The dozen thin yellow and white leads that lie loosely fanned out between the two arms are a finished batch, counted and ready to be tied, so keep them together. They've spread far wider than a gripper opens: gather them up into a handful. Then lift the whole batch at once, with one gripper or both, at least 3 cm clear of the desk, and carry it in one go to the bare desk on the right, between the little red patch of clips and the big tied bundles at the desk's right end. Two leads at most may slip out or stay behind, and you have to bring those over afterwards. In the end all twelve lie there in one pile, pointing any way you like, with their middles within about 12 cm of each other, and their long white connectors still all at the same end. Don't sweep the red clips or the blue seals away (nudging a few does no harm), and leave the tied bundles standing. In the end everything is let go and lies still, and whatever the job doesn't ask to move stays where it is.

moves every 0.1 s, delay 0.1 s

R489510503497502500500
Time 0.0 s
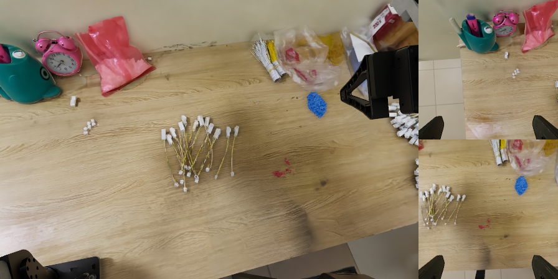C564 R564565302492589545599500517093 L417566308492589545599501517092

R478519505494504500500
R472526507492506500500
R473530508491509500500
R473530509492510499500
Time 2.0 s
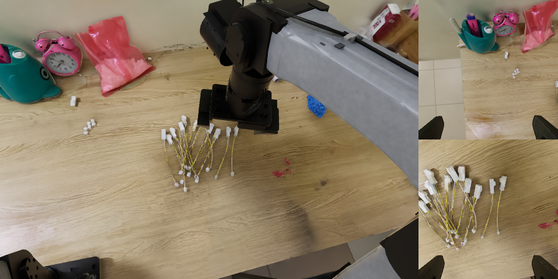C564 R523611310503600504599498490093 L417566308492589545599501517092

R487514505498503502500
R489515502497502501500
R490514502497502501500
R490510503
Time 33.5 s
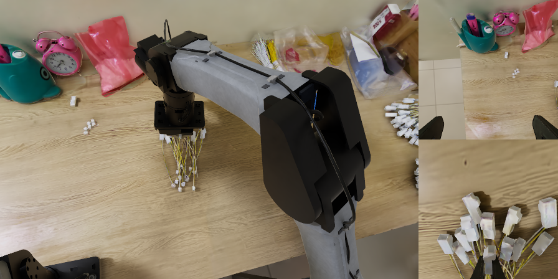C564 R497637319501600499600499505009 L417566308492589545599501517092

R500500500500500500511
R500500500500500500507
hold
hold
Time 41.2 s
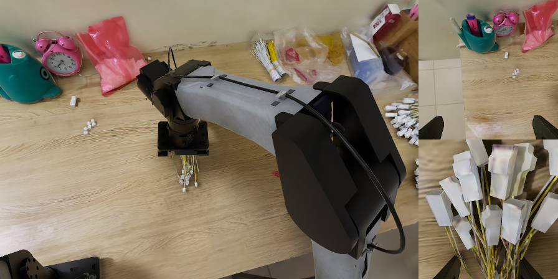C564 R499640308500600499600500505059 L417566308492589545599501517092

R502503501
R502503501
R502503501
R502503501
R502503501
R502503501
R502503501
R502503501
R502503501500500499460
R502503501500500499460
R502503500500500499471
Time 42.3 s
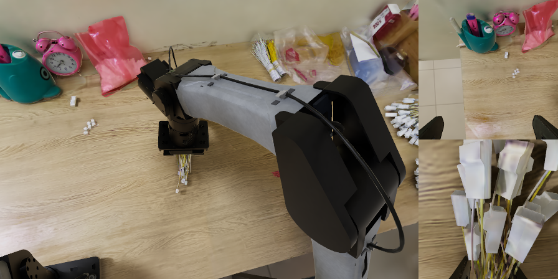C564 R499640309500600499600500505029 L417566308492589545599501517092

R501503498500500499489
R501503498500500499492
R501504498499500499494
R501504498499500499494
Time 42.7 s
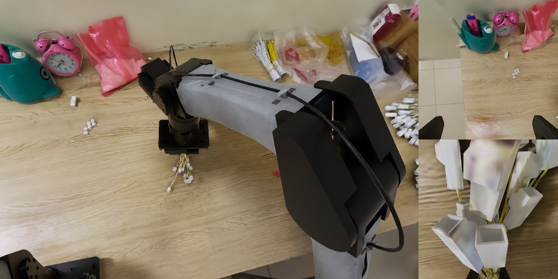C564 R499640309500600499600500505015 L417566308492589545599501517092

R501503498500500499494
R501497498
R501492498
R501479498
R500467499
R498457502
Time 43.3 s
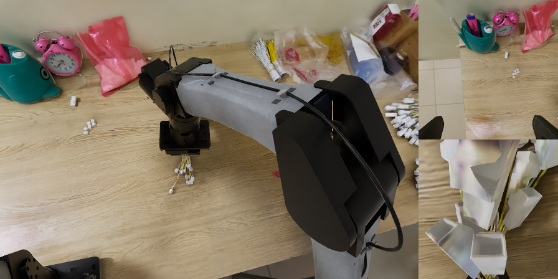C564 R501640308503600497600497505014 L417566308492589545599501517092

R496450508505500504504
R505451508506500505500
R514452507507500506500
R525457505507500507500
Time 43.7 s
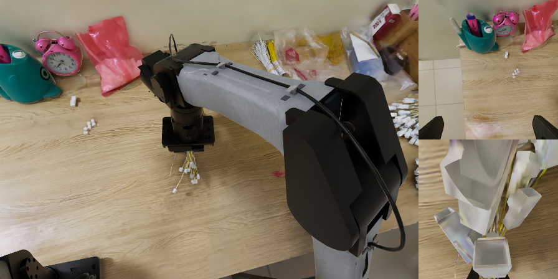C564 R503634308506600493600494505014 L417566308492589545599501517092

R535463500506499506500
R537472496505498504500
R524477497505498504500
R518478498506497504500
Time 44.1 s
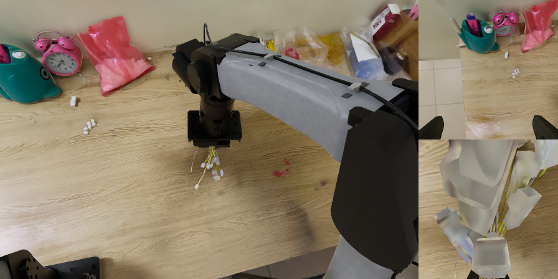C564 R516629308505600494600495503014 L417566308492589545599501517092

R515477499506497505500
R516477499506498504500
R513477500506499504500
R510478500506498504500
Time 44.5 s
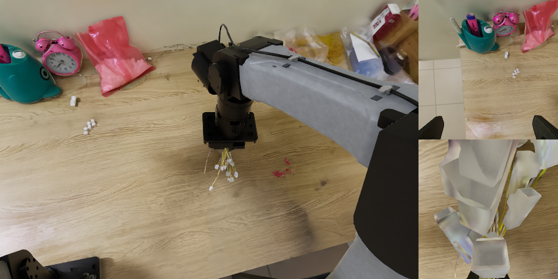C564 R522629307504600493600496504014 L417566308492589545599501517092

R508479500506498504500
R507479500506499504500
R506479500506499504500
R505479500506499504500
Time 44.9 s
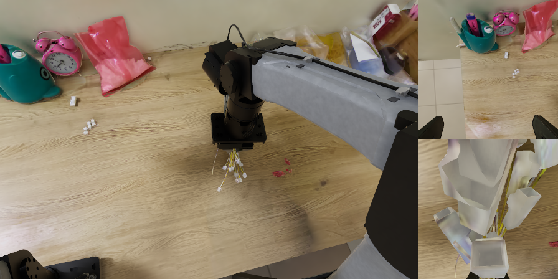C564 R526628306504600493600496505014 L417566308492589545599501517092

R505479501507499504500
R502480501507499504500
R499480501506499504500
R498480500506499504500
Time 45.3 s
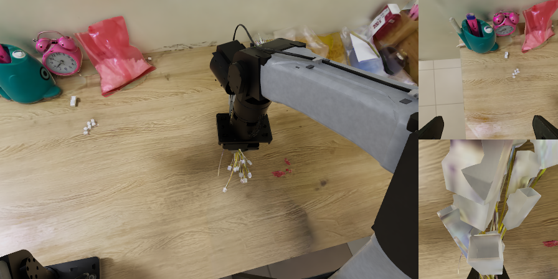C564 R528628306504600493600496505014 L417566308492589545599501517092

R497480501506500504500
R497480501506500504500
R497480501506500504500
R497482501505500503500
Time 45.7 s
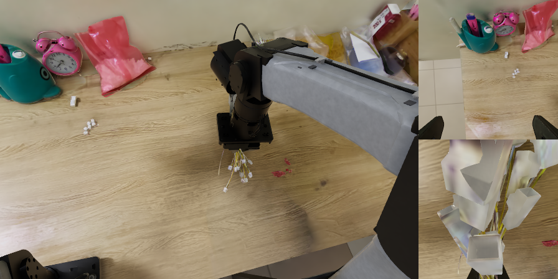C564 R529627306503600495600497505014 L417566308492589545599501517092

R498488500504500502500
R498495499
R499498498
hold
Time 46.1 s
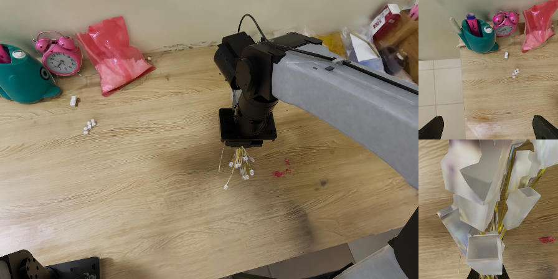C564 R528623307501600499600499505014 L417566308492589545599501517092

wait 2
R509499499
R520499498
R532498498
R540497499
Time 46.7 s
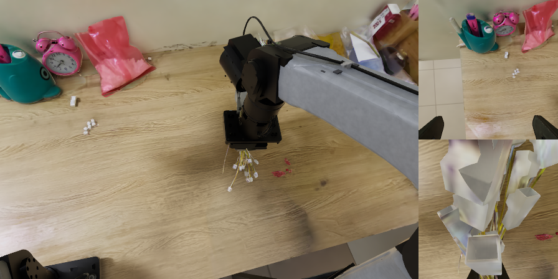C564 R532623306501600499600499504014 L417566308492589545599501517092

R541498499
R541498498500497501500
R541499498500496500500
R541499498500496500500
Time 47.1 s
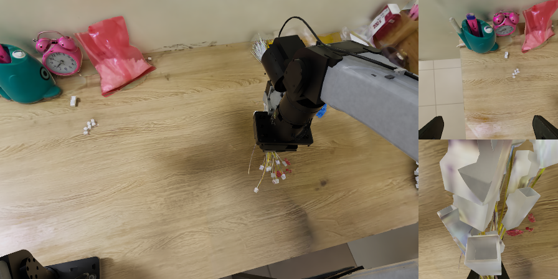C564 R546622305501600499600499501014 L417566308492589545599501517092

R540499497500496500500
R541499497499496500500
R541500497499495500500
R541500496499495500500
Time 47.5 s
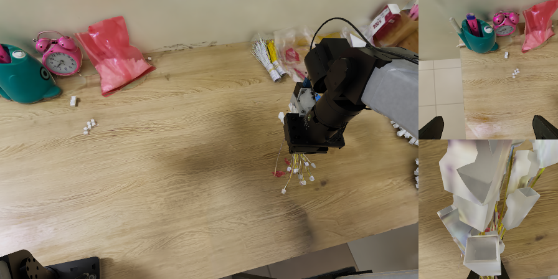C564 R561621304500600500600500499013 L417566308492589545599501517092

R542501494499495500500
R541500495499495501500
R541502495499495501500
R541503495499494500500
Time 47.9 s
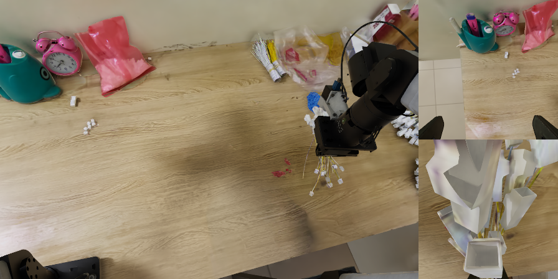C564 R575621303500600500600500498013 L417566308492589545599501517092

R540504496499494500500
R540509497499495500500
R541514499499495500500
R540518500498495501500
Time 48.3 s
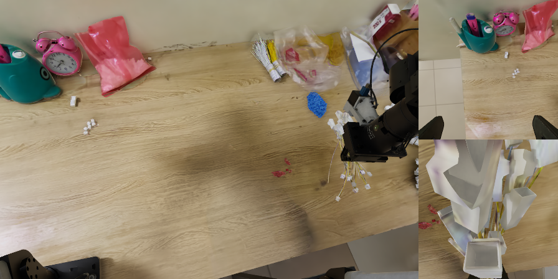C564 R589621301500600501600500498013 L417566308492589545599501517092

R527526500497495501500
R516529502498495501500
R507529500497496501500
R504529495495497502500
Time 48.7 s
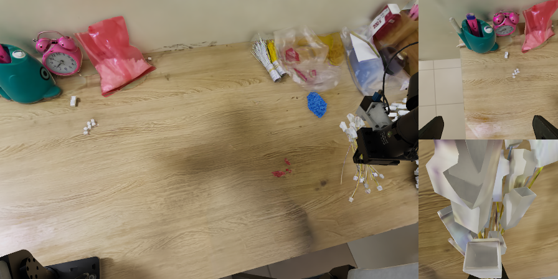C564 R598627302502600503600498500013 L417566308492589545599501517092

R503527495495498502500
R503523495496499502500
R502520495496499502500
R502519495496499502500
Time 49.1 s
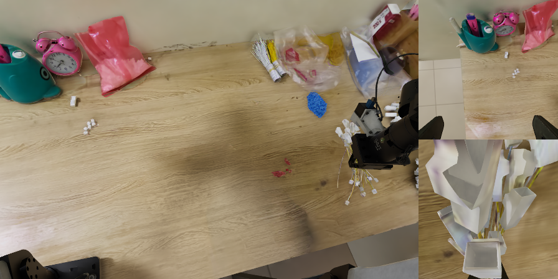C564 R599632301501600502600499501013 L417566308492589545599501517092

R501519496496499502500
R500519496496499502500
R500519496496499502500
R500516496496499502500
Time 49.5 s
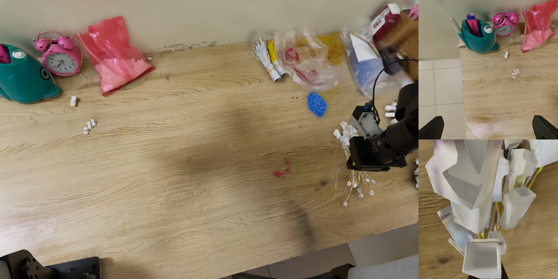C564 R600635301501600502600499501013 L417566308492589545599501517092

R499514495496499502500
R500512496496499502500
R500511496496499502500
R500511497497499502500
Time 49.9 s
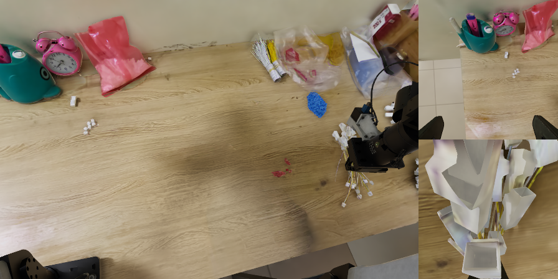C564 R599636301501600502600499501013 L417566308492589545599501517092

R500510497497499502500
R500508497497499501500
R500504498
R500502499
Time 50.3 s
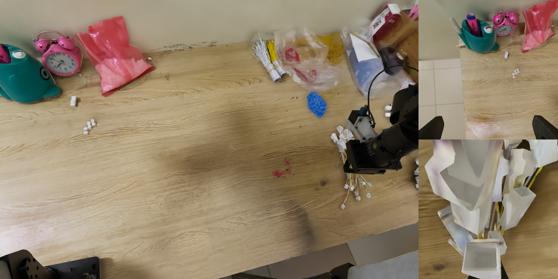C564 R599638301500600500600500501013 L417566308492589545599501517092

hold
hold
hold
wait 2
R500500500500500500522
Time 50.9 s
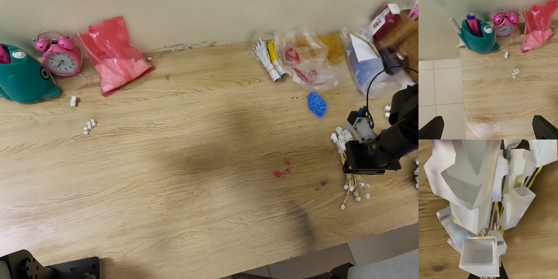C564 R599639300500600499600500502013 L417566308492589545599501517092

R500500501500500500522
R500499501500500500512
hold
hold
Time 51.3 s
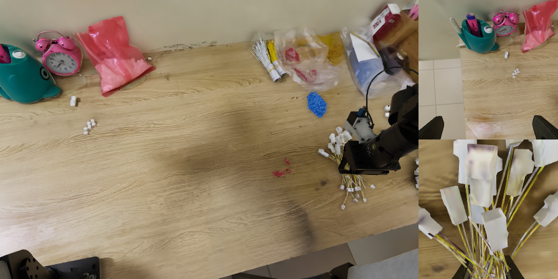C564 R599639300499600499600501502034 L417566308492589545599501517092

hold
R500490501
R500481501
R502457504
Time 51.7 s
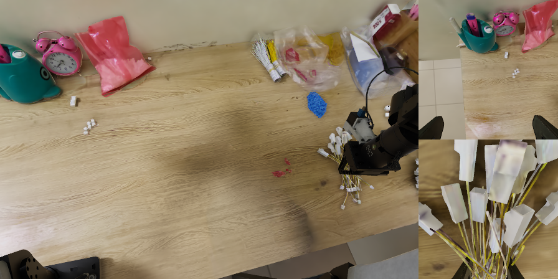C564 R599639299498600497600502502034 L417566308492589545599501517092

R504436508505500498500
R506422513508500497521
R506418513509500496521
R505445510507500496510
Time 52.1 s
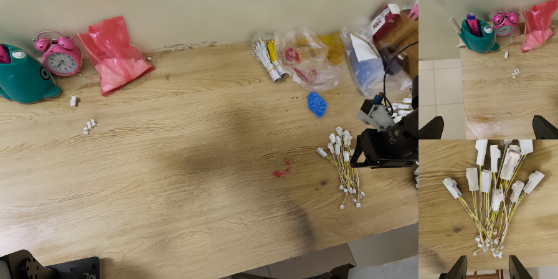C564 R599621299497600493600503502050 L417566308492589545599501517092

R504471508507500497500
R502488503504500498500
R501491501
R501491501
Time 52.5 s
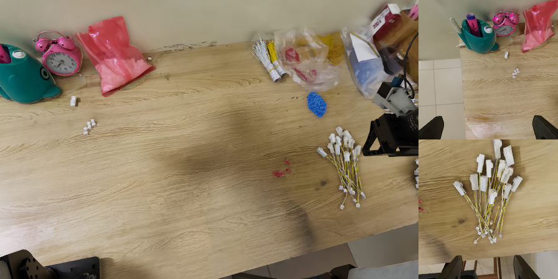C564 R600613301499600497600501502055 L417566308492589545599501517092

R501491501503500499500
R501491502503500499500
R501492502
R501494502
R500498500
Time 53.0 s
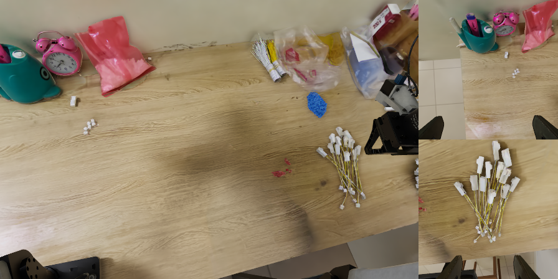C564 R600611301500600499600500502055 L417566308492589545599501517092

hold
hold
hold
hold
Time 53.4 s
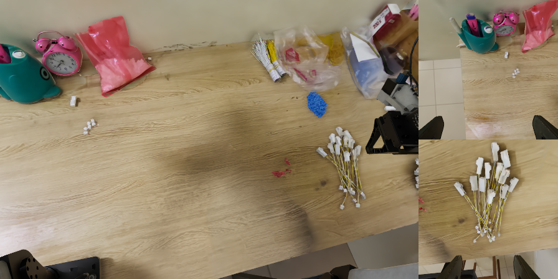C564 R600610301500600500600500502055 L417566308492589545599501517092

hold
hold
hold
hold
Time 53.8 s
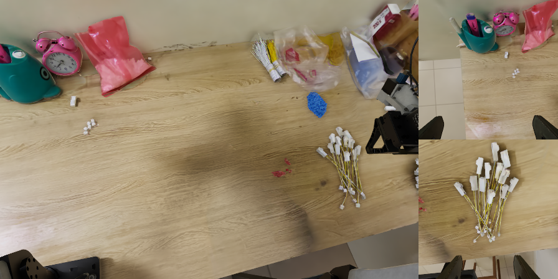C564 R600610301500600500600500502055 L417566308492589545599501517092

hold
hold
hold
hold
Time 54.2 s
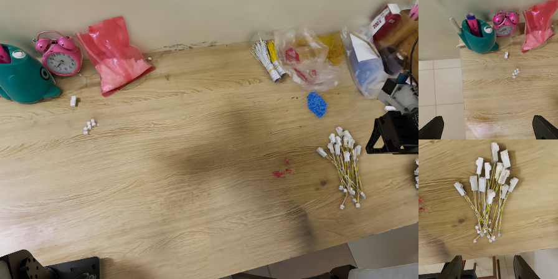C564 R600610301500600500600500502055 L417566308492589545599501517092

done
